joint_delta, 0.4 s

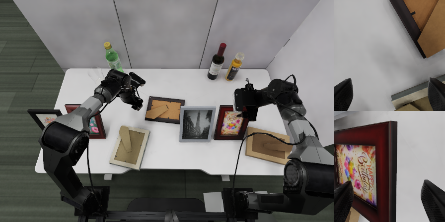R joints -4 94 -74 11 62 -101, 356 -293 188, 23 21 -95, 97 2 24, 73. L joints -22 110 -88 4 63 16, 394 172 133, 12 1 -99, -58 -81 -8, 80. Camera 3 -5 848, 44 2 -90, 3 -100 -1

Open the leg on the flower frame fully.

R500500500500500500501 L447583447465481582501
